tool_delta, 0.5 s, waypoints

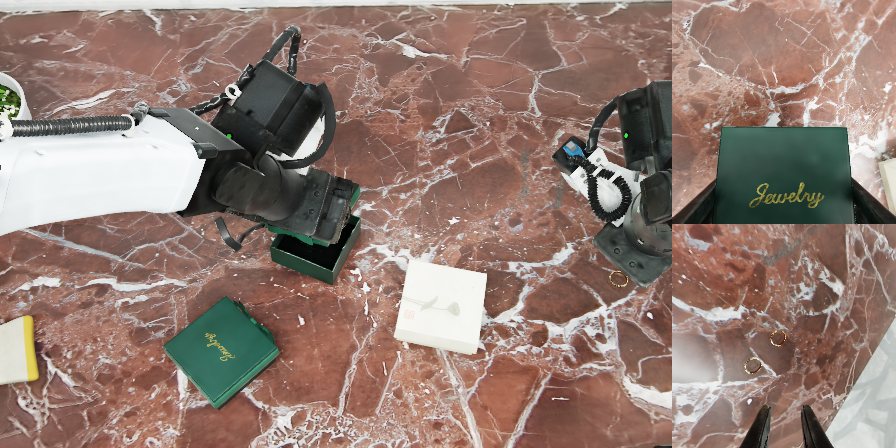R 318 634 400, 26 88 40, 70 -46 55, 24. L -34 657 460, 31 85 42, 91 -14 -40, 84. Camera 727, 0 83 55, 100 0 0

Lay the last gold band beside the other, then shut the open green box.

R500500500500500500501 L492498513500500500498
